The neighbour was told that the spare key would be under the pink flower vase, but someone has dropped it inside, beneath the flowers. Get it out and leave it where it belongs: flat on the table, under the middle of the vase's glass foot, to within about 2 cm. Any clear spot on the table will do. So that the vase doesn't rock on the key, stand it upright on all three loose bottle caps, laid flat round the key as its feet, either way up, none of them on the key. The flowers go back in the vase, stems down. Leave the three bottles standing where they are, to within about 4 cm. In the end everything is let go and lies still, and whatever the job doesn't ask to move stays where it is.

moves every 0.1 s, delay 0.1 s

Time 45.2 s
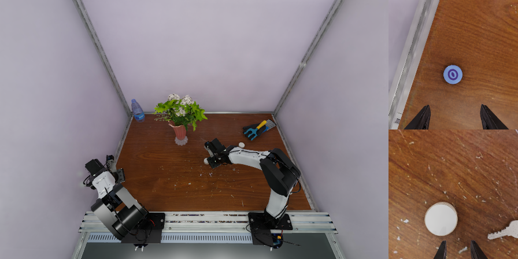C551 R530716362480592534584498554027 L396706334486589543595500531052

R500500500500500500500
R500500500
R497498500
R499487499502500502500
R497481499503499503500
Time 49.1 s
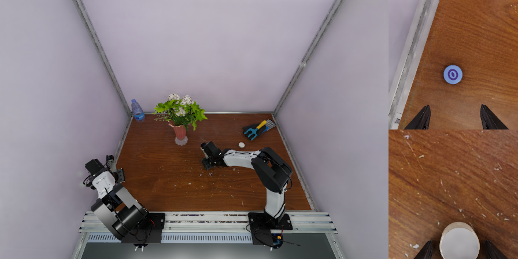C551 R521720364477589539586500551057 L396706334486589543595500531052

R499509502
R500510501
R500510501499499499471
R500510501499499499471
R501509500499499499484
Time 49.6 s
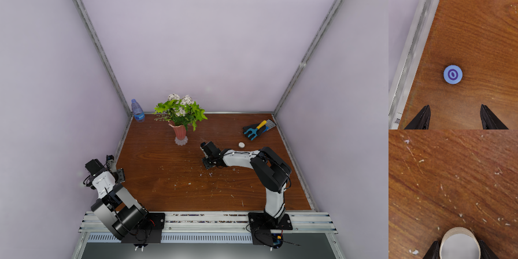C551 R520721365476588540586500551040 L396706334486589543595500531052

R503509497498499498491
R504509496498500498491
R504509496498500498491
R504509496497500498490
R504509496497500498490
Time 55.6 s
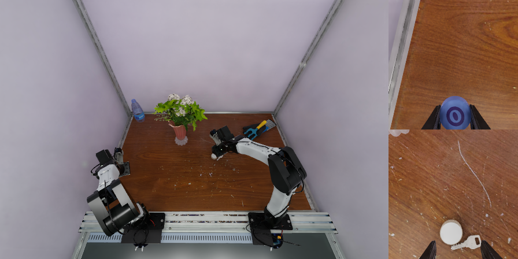C551 R536704376474588540584500555050 L403706345490589544598501522029

R544496505504497503500 L543495505501508500490
R530492506506497503500 L528493505502505501490
R525487510509496505500 L526493505502504501490
R526486512510495506500 L530493507502505501490
R533487512511495506500 L538494508502507501490
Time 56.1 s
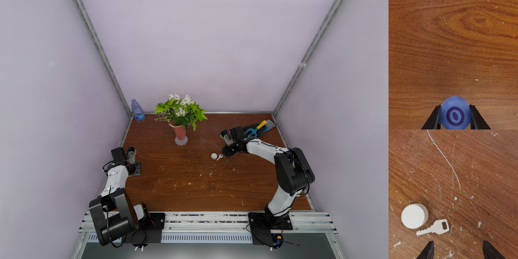C551 R552708377474588539584501554053 L419707346496590543600500509029

R527486512510497505500 L528493506503505500490
R525486511510496504505 L526493506503504500490
R525486512511495505505 L529493508503504500490
R533489513511495505500 L539493510504507501490
R528488511509496504500 L528493509504504500490
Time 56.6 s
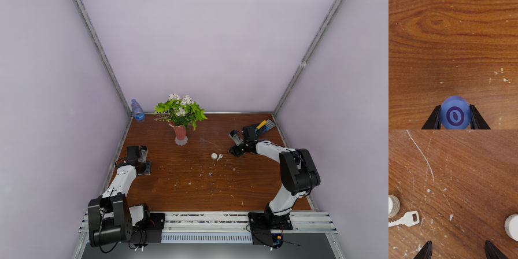C551 R565710381470585543584502555057 L434708348502590543600500496029

R526488511510495504500 L525493510504503500490
R526491511510494505500 L528492512504504500490
R532496510509494505500 L538493514504507500490
R526497508507496504500 L528491515505505500490
R518499506505495503500 L527487519507503500490
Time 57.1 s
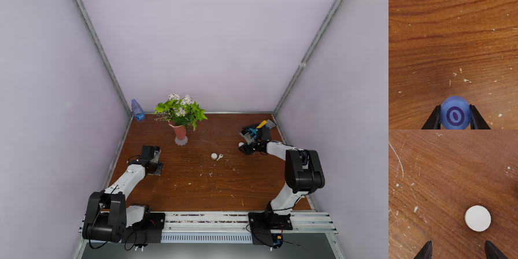C551 R581710385467580551584501554057 L449710348507592539599499483029

R511498504505494503500 L531484522508504499490
R514498505505495503500 L541484524508507499490
R513496505505497503500 L531484522507505499490
R507494504504497502500 L530485522507504499490
R499493503504497502500 L534485522507505498490
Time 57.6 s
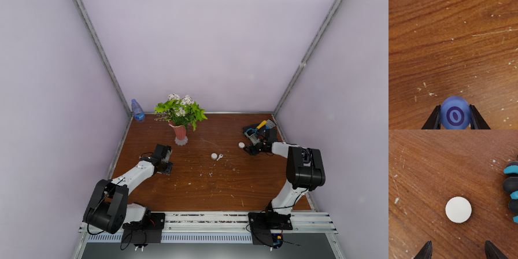C551 R588712386464578552583501556057 L461711350511592538596500473029

R497492503503497502500 L542486522507507498490
R497493503503498502500 L533485520507505498490
R497494502502498501500 L533484520507505497490
R498494502 L536485521507505497490
R500495502 L544486522507507498490
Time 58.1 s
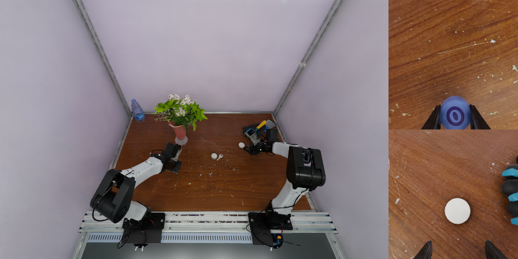C551 R587711386462576552582501558057 L474711353515592538593500464029

R500495502 L536486519506506497490
R500495502 L535485519506506497490
R500496502 L538485519506506497490
R501496502 L546487520505508497490
R500497501 L538487517505507497490
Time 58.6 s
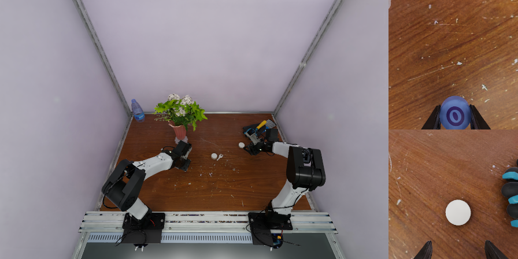C551 R587711387461576553581501558057 L488711356519591536589500454029

R500498500 L536487517505506497490
L539487516505507497490
L547487518505509497490
L538488514504508497490
L536488514504508497490
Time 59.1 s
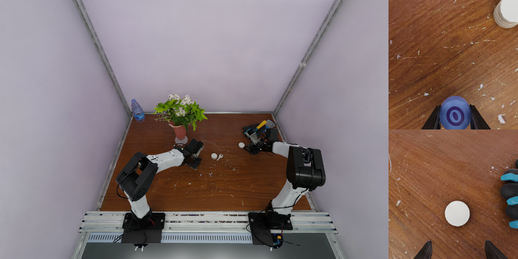C551 R587710387461576553581500558057 L503711359523591535583500445029

L539489513503509497490
L548489514503511498490
L539489509502510498490
L536490508502510498490
L533491507501510498490
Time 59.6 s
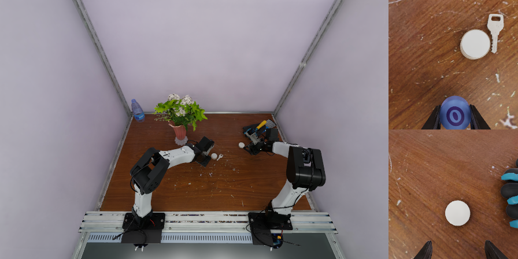C551 R587710387461576553581501558057 L517711363527590534578500437029

L536491509501510498490
L533491507501510498490
L528491504501509498490
L523491503501507498490
L520491504501506499490
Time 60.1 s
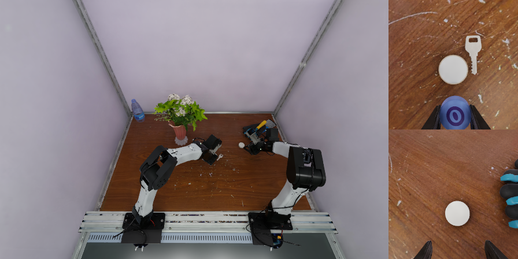C551 R587710387461575553581500558057 L527712366530590532572501431029

L518491504501506498490
L517491504501506498490
L516491503501505498490
L517491503502505498490
L517490503502505498490
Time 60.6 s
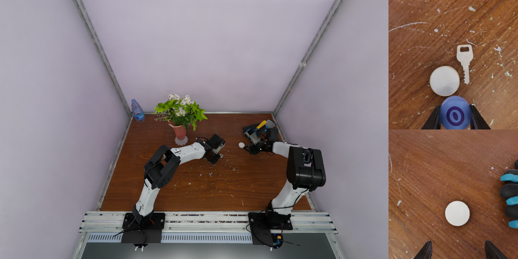C551 R587710387461575553581500558057 L531712366531590531570501428029

L514490503501505498490
L511490504501504498490
L508490503501503498490
L507491503501503498490
L507491503501503498490
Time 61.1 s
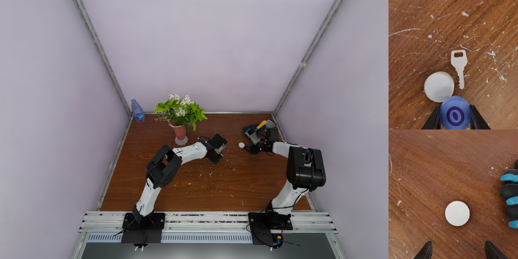C551 R587710387461575553581500558058 L534712366531590530568501427029

L507490503502502497490
L506491503502502498490
L504494502
L504494502
L503496501
